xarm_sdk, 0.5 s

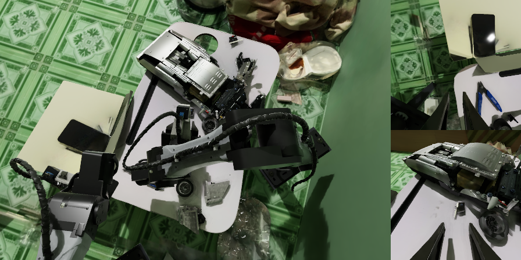R 247 -81 38, 61 -52 -59, -65 -76 0, 42. L 210 203 100, 32 18 -93, 49 -87 0, 24. Camera 59 5 799, 20 -13 -97, -54 -84 0
right.set_servo_cartesian([247.3, -81.4, 37.7, 179.7, -53.6, -40.2])
right.set_gripper_position(385)
left.set_servo_cartesian([210.1, 202.6, 99.8, 179.9, -21.8, 29.4])
left.set_gripper_position(221)

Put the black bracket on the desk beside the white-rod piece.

right.set_servo_cartesian([267.4, -102.7, 18.1, 179.2, -53.3, -47.1])
right.set_gripper_position(374)
left.set_gripper_position(223)
